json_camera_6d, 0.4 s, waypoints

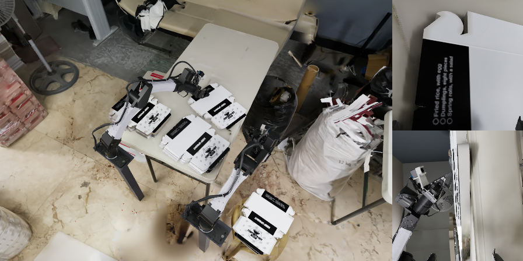R 276 -7 1398, -58 -62 52, 4 62 78, 41. L 42 -240 1536, 69 11 71, 62 42 -67, 92. Camera 1178, -1 -55 -83
{"right": {"position": [0.276, -0.007, 1.398], "rotation": [0.810, -0.479, 0.338, 0.040, 0.620, 0.783], "gripper": 0.041}, "left": {"position": [0.042, -0.240, 1.536], "rotation": [0.376, -0.900, -0.222, 0.616, 0.421, -0.666], "gripper": 0.092}}

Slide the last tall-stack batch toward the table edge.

{"right": {"position": [0.276, -0.008, 1.399], "rotation": [0.811, -0.479, 0.336, 0.040, 0.619, 0.784], "gripper": 0.040}, "left": {"position": [0.058, -0.227, 1.524], "rotation": [0.361, -0.905, -0.226, 0.625, 0.415, -0.662], "gripper": 0.092}}
